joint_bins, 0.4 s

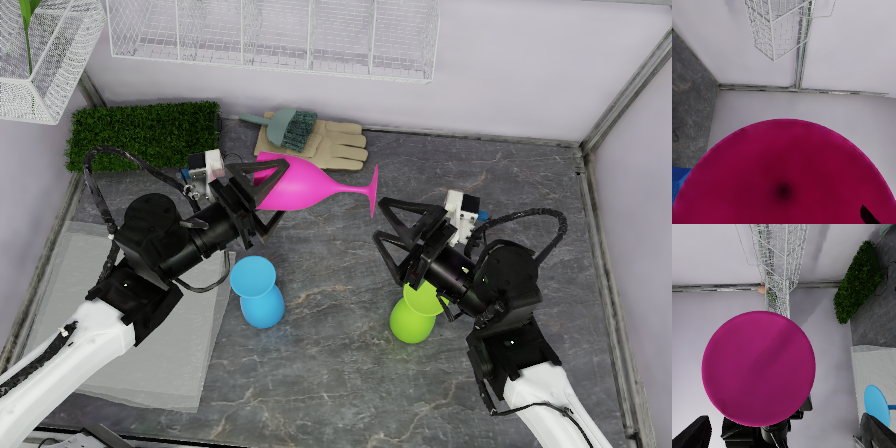R joints 21 69 45 22 -33 90, 334 -84 320, 60 80 -2, -2 -1 -100, 90. L joints -25 76 53 21 21 -90, 371 65 338, 69 -73 -1, 2 0 100, 79. Camera 14 -29 913, 47 2 -88, 8 -100 2

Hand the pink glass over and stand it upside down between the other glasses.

128 146 143 127 127 128 254 128 128 129 127 128 128 188
